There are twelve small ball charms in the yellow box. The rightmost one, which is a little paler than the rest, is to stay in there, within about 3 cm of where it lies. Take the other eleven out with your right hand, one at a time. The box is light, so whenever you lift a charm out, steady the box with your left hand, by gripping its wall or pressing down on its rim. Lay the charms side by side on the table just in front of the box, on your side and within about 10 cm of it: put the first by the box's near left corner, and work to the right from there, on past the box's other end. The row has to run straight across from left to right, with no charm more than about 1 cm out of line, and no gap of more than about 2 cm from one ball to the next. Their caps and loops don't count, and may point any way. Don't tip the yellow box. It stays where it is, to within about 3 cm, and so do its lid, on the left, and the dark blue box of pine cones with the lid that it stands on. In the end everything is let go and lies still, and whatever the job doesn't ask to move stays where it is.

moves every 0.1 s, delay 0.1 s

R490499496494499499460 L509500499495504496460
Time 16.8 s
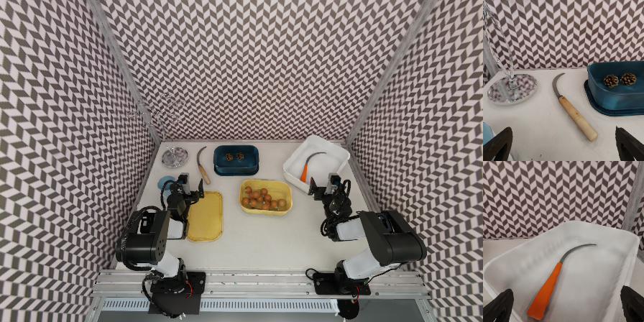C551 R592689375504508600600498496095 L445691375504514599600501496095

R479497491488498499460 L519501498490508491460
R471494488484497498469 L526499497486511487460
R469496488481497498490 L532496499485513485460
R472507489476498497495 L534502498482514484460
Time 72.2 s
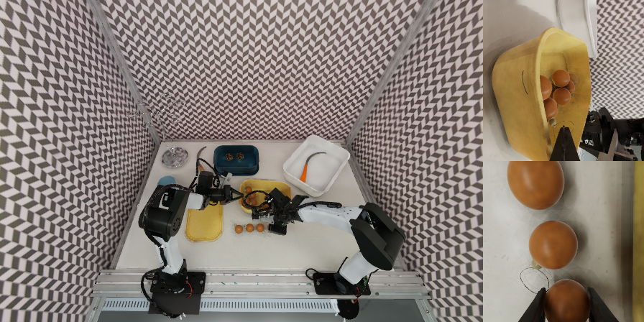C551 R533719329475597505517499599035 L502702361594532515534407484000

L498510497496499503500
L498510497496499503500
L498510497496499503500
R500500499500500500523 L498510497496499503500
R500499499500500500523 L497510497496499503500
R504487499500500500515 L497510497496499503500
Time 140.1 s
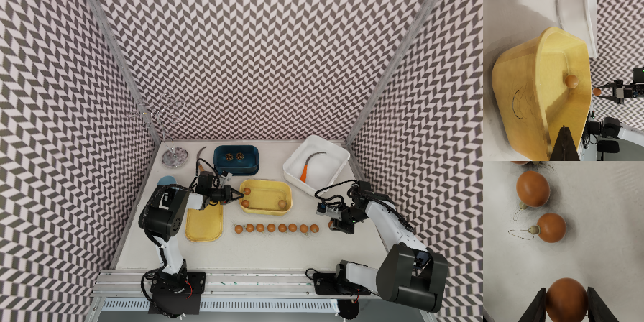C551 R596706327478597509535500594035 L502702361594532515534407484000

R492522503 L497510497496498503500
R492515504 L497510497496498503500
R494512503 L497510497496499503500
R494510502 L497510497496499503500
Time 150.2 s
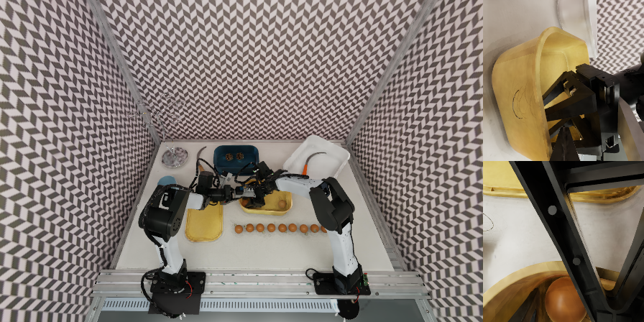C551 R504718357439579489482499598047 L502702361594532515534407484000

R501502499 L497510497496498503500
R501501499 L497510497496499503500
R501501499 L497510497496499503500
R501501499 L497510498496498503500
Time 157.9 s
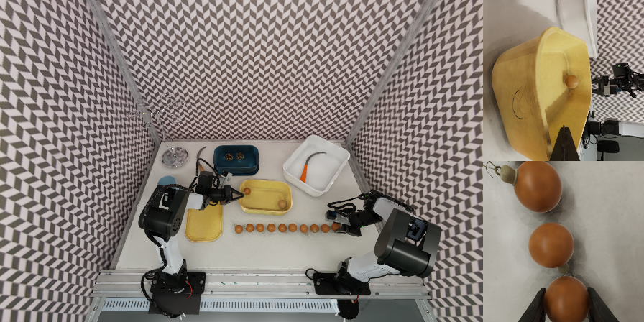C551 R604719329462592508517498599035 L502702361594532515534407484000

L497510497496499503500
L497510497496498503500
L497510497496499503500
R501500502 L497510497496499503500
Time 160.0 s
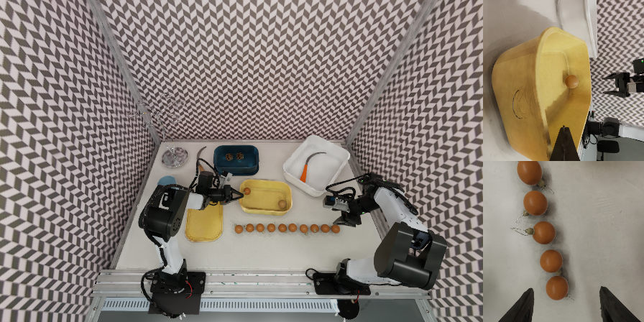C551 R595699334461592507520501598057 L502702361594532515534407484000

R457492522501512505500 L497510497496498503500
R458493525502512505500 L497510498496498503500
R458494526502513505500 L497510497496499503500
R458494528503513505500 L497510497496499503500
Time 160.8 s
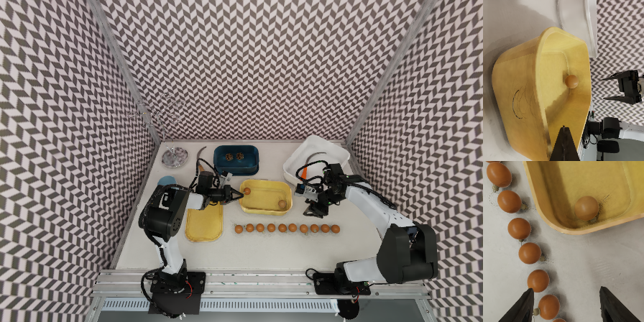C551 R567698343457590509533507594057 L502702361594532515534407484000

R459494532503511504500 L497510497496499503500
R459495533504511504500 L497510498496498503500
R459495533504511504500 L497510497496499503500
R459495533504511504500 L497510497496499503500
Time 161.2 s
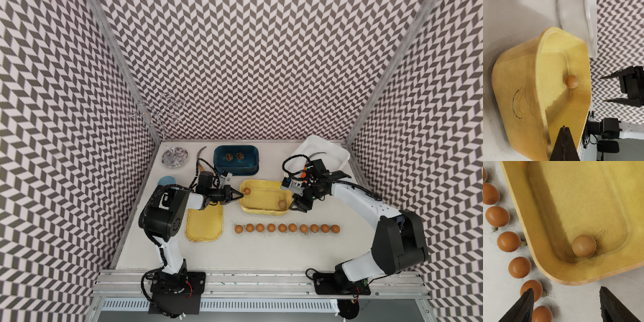C551 R554698349456589510539509592057 L502702361594532515534407484000

R458494533504511504500 L497510497496498503500
R457494533505511504500 L497510497496498503500
R457494533505510504500 L497510498496498503500
R457494533504510505500 L497510497496499503500
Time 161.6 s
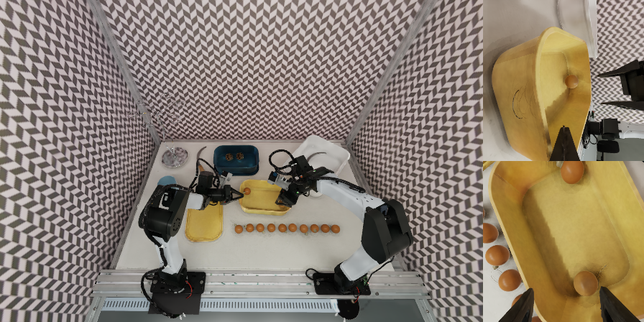C551 R541699355455589513545510589057 L502702361594532515534407484000

R459495533504510505500 L497510497496498503500
R462495530504509505500 L497510498496498503500
R470495525505508504500 L497510497496498503500
R475496522505507504500 L497510497496499503500
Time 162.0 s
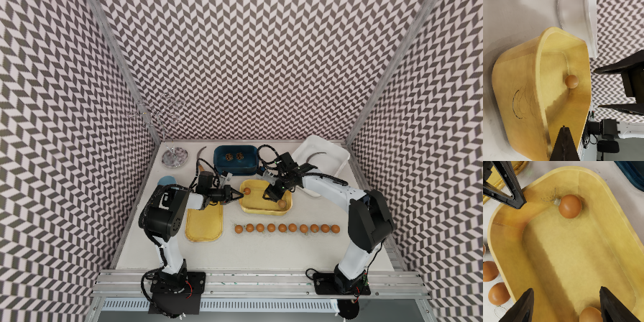C551 R528700361455588515551512585057 L502702361594532515534407484000

R479498521505506504500 L497510498496498503500
R480499520505505504500 L497510497496498503500
R482499519505504504500 L497510498496498503500
R484498517505504503500 L497510497496499503500
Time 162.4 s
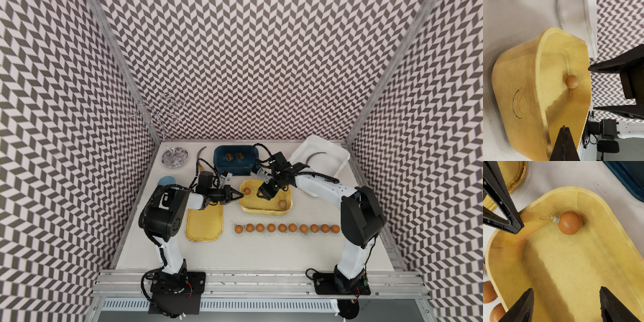C551 R523701364455588517555512583057 L502702361594532515534407484000

R485496517506503504500 L497510497496499503500
R485496517506503504500 L497510498496498503500
R486496517506502504500 L497510497496498503500
R485496517505502503500 L497510497496499503500
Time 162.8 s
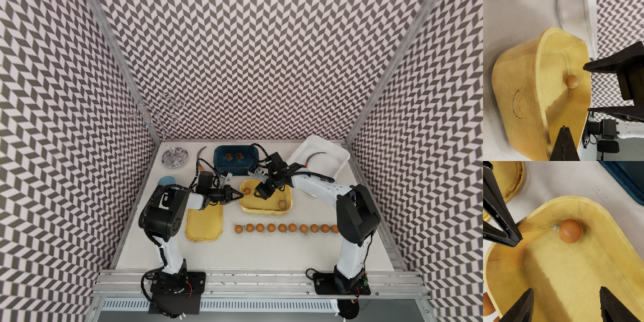C551 R520703365455588518557513581057 L502702361594532515534407484000

R487495515505502503500 L497510497496499503500
R490494513505501503500 L497510497496499503500
R494495511505501503500 L497510498496498503500
R494495511505501503500 L497510497496499503500
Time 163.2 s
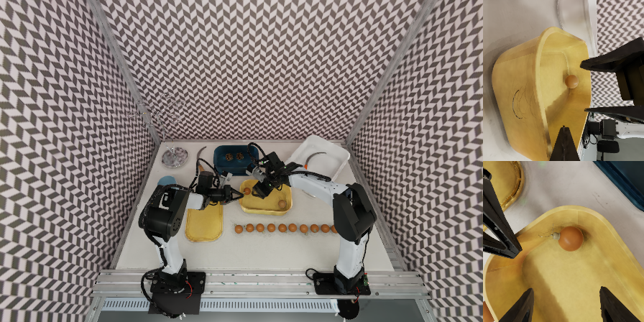C551 R518703367455587518558513581057 L502702361594532515534407484000

R494495511505501503500 L497510497496499503500
R495495511505501503500 L497510498496498503500
R495495509505500503500 L497510498496498503500
R497497507504500502500 L497510497496499503500
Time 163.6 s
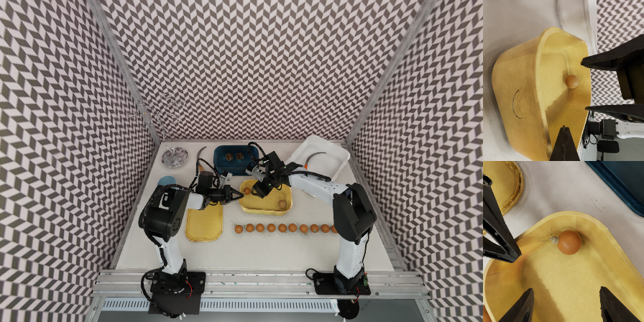C551 R517702368454586520558512581057 L502702361594532515534407484000

R498498504 L497510498496498503500
L497510498496498503500
L497510497496498503500
R501502499 L497510497496499503500
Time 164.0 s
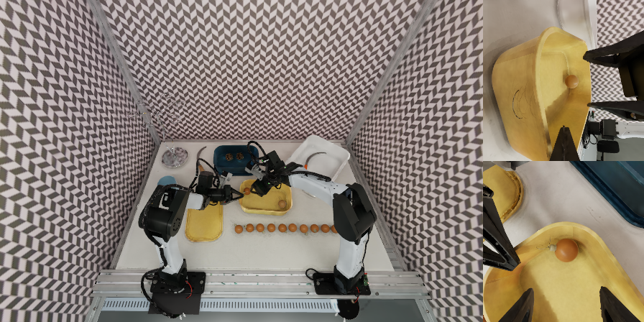C551 R516701370452585523558510581057 L502702361594532515534407484000

R502502498 L497510497496499503500
R502502498 L497510498496498503500
R502502498 L497510497496498503500
R501502498 L497510498496498503500
R501502498 L497510498496499503500
R501502498 L497510497496499503500
R501501499 L497510497496499503500
L497510498496498503500
L497510497496498503500
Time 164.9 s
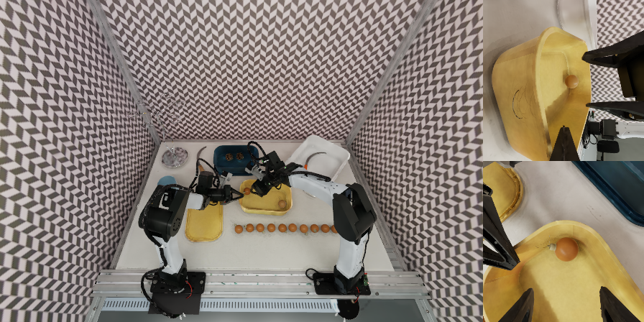C551 R516702370453585523558510581057 L502702361594532515534407484000

L497510497496499503500
R499506499506495499495 L497510497496499503500
R497513498513490498495 L497510497496498503500
R494517499519486498491 L497510497496498503500
R488510504524483499491 L497510498496499503500
R483499513528482501491 L497510497496499503500
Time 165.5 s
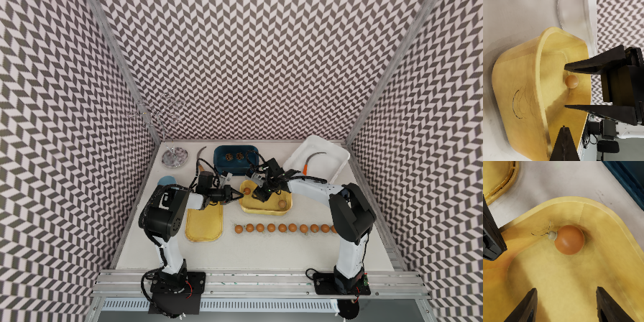C551 R518711366455586524551503586049 L502702361594532515534407484000

R480494519530481503495 L497510497496498503500
R479496520524486503500 L497510498496498503500
R480499519517490503500 L497510497496498503500
R481503517511494502500 L497510497496499503500
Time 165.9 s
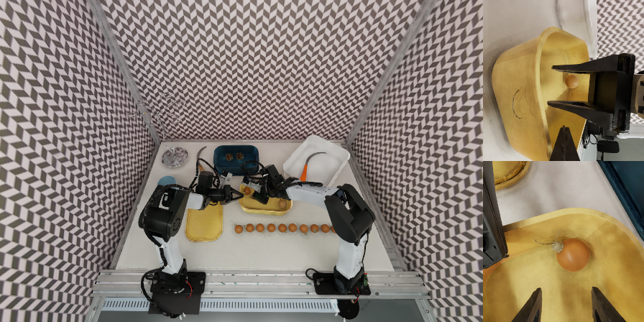C551 R514713369450580534537485592043 L502702361594532515534407484000

R484507513507496501500 L497510498496498503500
R487501511506498501500 L497510497496498503500
R486496512506499502500 L497510497496499503500
R486494512505499503500 L497510498496498503500
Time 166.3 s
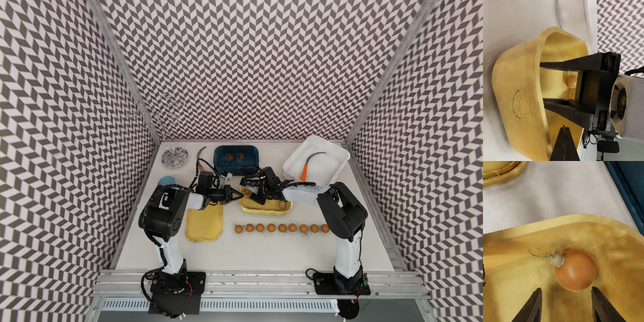C551 R512718371450579535534481592043 L502702361594532515534407484000

R486496512505499503500 L497510497496498503500
R487499511504499503500 L497510497496499503500
R487499510503499502500 L497510498496499503500
R487497510503499502500 L497510498496498503500
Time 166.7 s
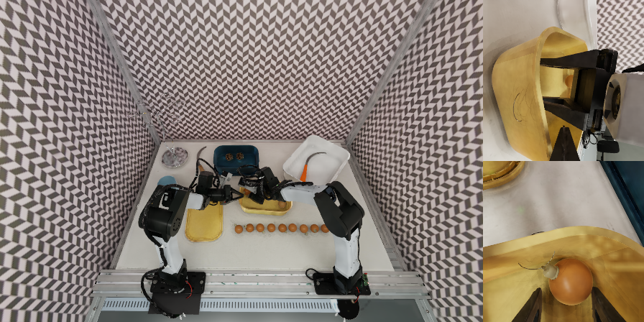C551 R510719373449578536534480592043 L502702361594532515534407484000

R488494509503499502500 L497510497496498503500
R490493507503499502500 L497510497496498503500
R492494506503499502500 L497510498496499503500
R493494506503500502500 L497510498496499503500
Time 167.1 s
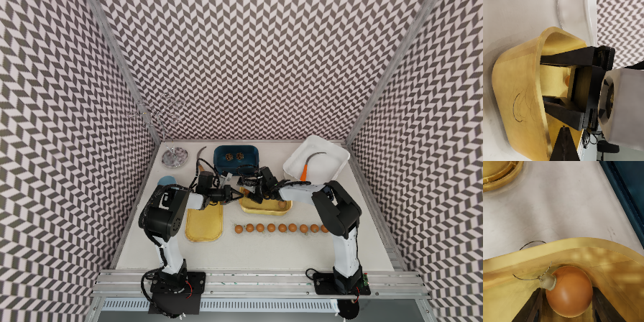C551 R509720374449578536534479592043 L502702361594532515534407484000

R493494505503500502500 L497510497496498503500
R493494505503499502500 L497510498496498503500
R493495504 L497510498496499503500
R495496504 L497510497496499503500
R497498502 L497510498496498503500
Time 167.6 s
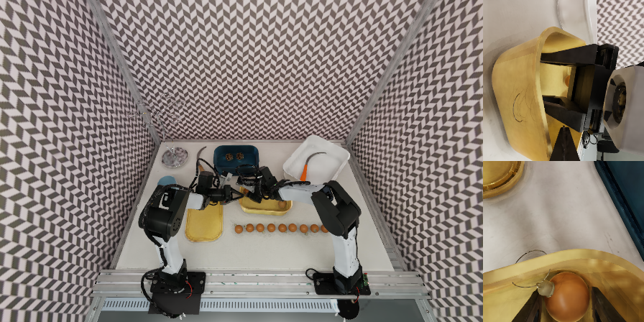C551 R508719375448577537533478592043 L502702361594532515534407484000

L497510497496498503500
L497510497496499503500
L497510497496499503500
L497510497496498503500
R500499501500500500495 L497510497496498503500
R500499501500500500495 L497510497496499503500
R500499500500500500491 L497510497496499503500
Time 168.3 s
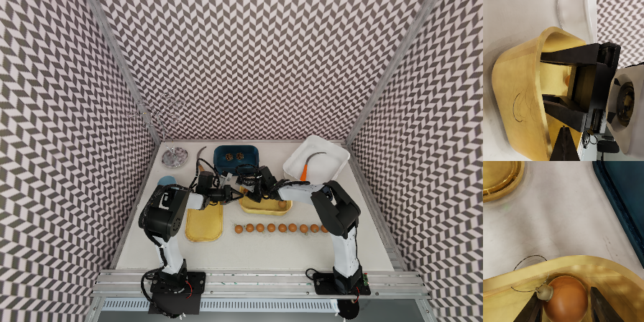C551 R507718375447576538533477592041 L502702361594532515534407484000

R501501499499500500491 L497510498496498503500
R501502499499500500491 L497510498496498503500
R501502499499500500491 L497510498496498503500
R501502499499500500495 L497510497496499503500
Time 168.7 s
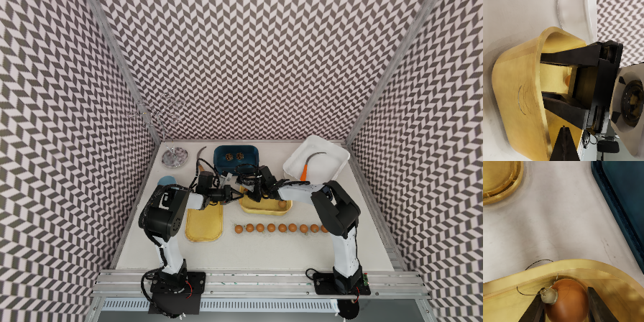C551 R507718375447576538533477591035 L502702361594532515534407484000

R501502499499500500495 L497510497496499503500
R506488495499500500495 L497510498496498503500
R510473492499500500506 L497510497496498503500
R521455486499501499500 L497510497496499503500
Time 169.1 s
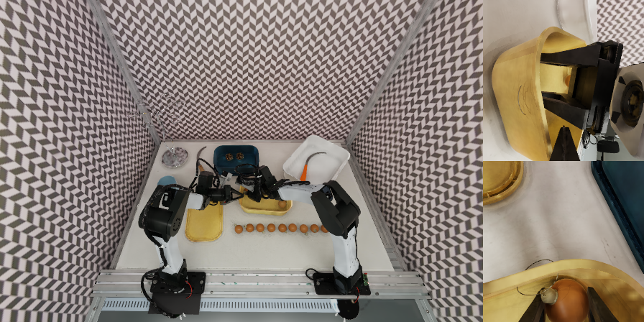C551 R507718375447576538533477592035 L502702361594532515534407484000

R530436482 L497510498496498503500
R545433476499501499500 L497510498496498503500
R557444471496502497500 L497510498496499503500
R562473468493502494500 L497510497496498503500
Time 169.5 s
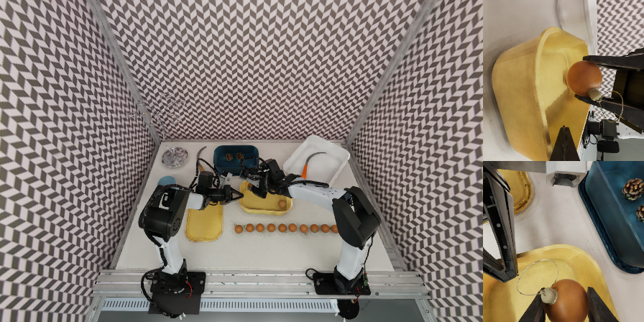C551 R513699371446574540534475591035 L502702361594532515534407484000

R558493467492501493500 L497510497496498503500
R553504467492500493500 L497510497496498503500
R540505473493499495500 L497510498496499503500
R538500476495499496500 L497510497496499503500
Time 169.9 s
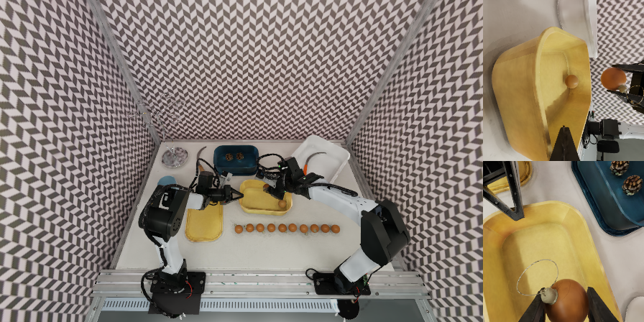C551 R528694365450578539535478591035 L502702361594532515534407484000

R539498476497499497500 L498510497496499503500
R545499473496500497500 L497510497496498503500
R538499476497500498500 L497510497496498503500
R536499476497499498500 L497510498496498503500
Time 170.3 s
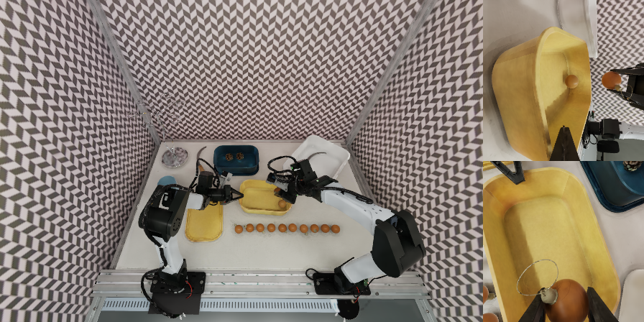C551 R540694361453581537536479591035 L502702361594532515534407484000

R538501474496499498500 L497510498496499503500
R543502471495499497500 L497510497496499503500
R536501475496499498500 L497510498496498503500
R534501474496498498500 L497510497496498503500
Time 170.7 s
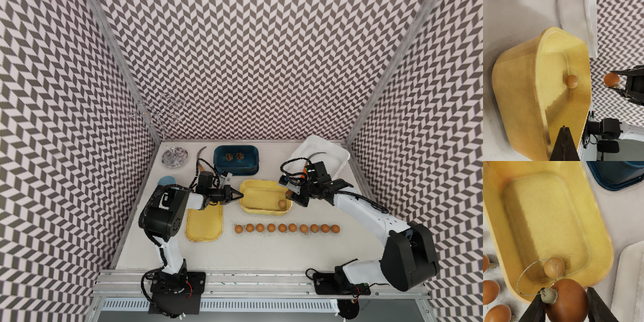C551 R554693356456582537538479590035 L502702361594532515534407484000

R535503471495498498500 L497510497496499503500
R541504468495498498500 L497510497496499503500
R533503472495498498500 L497510498496498503500
R531503471495497498500 L498510497496499503500
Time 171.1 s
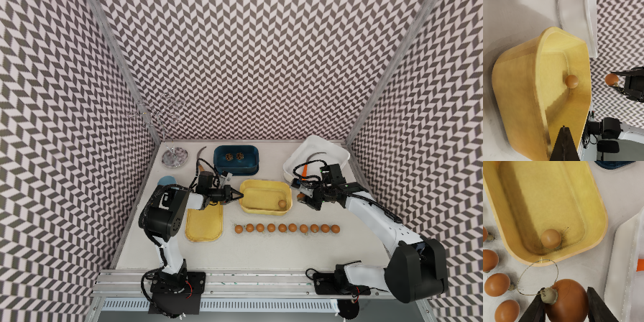C551 R566692352459583537539480590035 L502702361594532515534407484000

R532504469495497498500 L497510497496499503500
R538504466494498499500 L497510498496498503500
R530503469495498499500 L497510498496498503500
R528504469494496499500 L497510498496499503500
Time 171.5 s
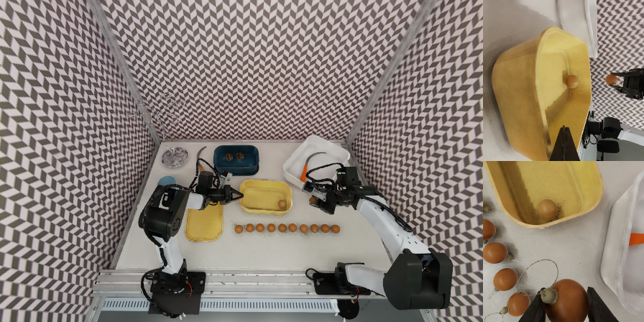C551 R578692348462585536540480589035 L502702361594532515534407484000

R528504467494496500500 L497510498496499503500
R535504465494497500500 L497510498496498503500
R526502469495497500500 L497510497496498503500
R523501469496495500500 L497510497496498503500
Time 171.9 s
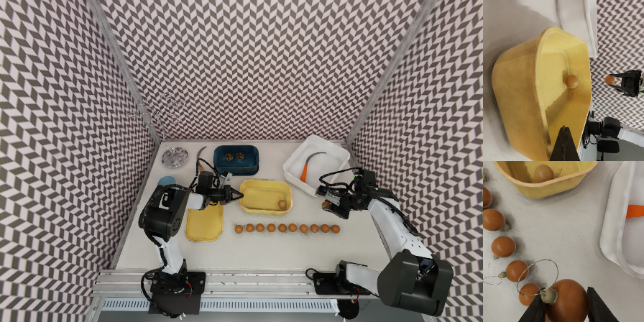C551 R590693343465587534541482589035 L502702361594532515534407484000

R524499470496495501500 L497510497496499503500
R531498469496497501500 L497510498496498503500
R522497474496496501500 L497510497496499503500
R520501475496495501500 L497510497496499503500
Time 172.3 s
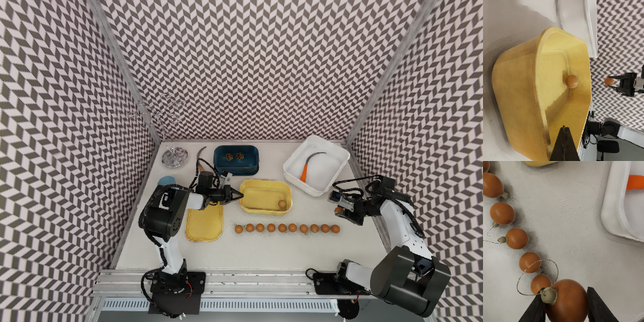C551 R602694337468589533541482589035 L502702361594532515534407484000

R521504474496495501500 L497510497496499503500
R529507472495497501500 L497510498496498503500
R520504476496497502500 L497510497496498503500
R513514480496496501500 L497510498496498503500
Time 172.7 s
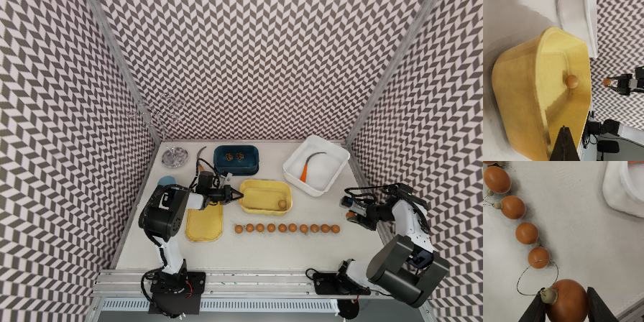C551 R613696332469590531541483590035 L502702361594532515534407484000

R509525482496496501500 L497510498496499503500
R510535483495498501500 L497510498496499503500
R506531483495499501500 L497510498496498503500
R500528489496499500500 L497510497496498503500
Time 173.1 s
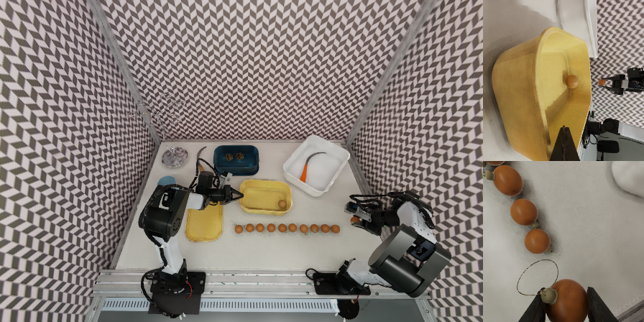C551 R618703330468590529539484591035 L502702361594532515534407484000

R495525493 L498510497496499503500
R492527493497500501500 L497510497496499503500
R491525492496500502500 L497510498496498503500
R491517493497500502500 L497510497496498503500
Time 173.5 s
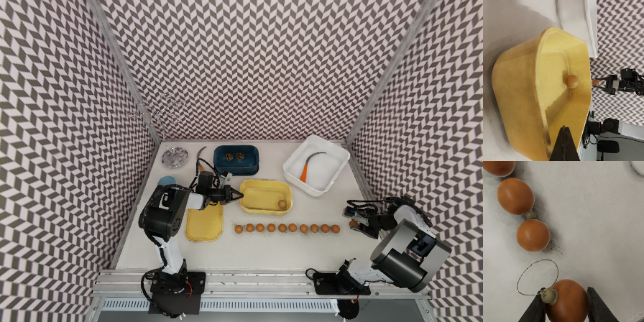C551 R619710330470591529538483591035 L502702361594532515534407484000

R492514493496500502500 L497510497496499503500
R491513492496501502500 L497510498496499503500
R489514491495501503500 L497510498496498503500
R488514490495501503500 L497510498496498503500
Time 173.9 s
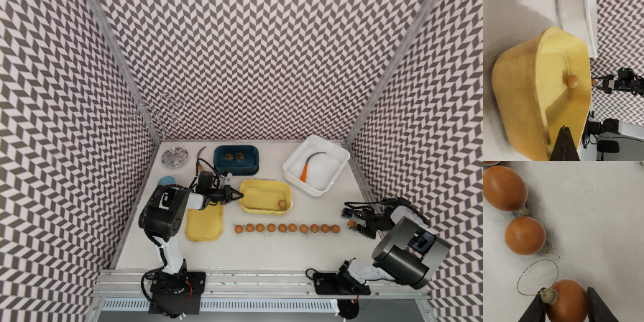C551 R620714331471591531537481591035 L502702361594532515534407484000

R488513490495501504500 L497510497496498503500
R489513489495501504500 L497510498496498503500
R489511489494502504500 L497510498496499503500
R489508489495502504500 L497510498496498503500
